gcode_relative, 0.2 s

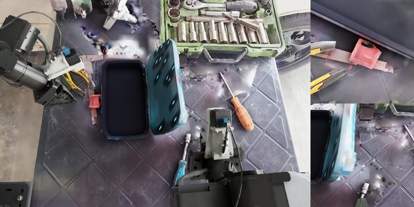R 114 -135 177, 75 7 -65, 7 -100 -3, 0. L 261 194 72, -6 -56 -82, -86 -38 33, 52. Camera -2 0 704, 35 -6 -94, -2 -100 5

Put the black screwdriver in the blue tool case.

T1 G91 G1 X13.8 Y-35.3 Z-2.7 A-1.6 B7.6 C1.7 S0.0
T2 G91 G1 X3.8 Y6.7 Z3.9 A6.2 B5.8 C12.2 S52.1
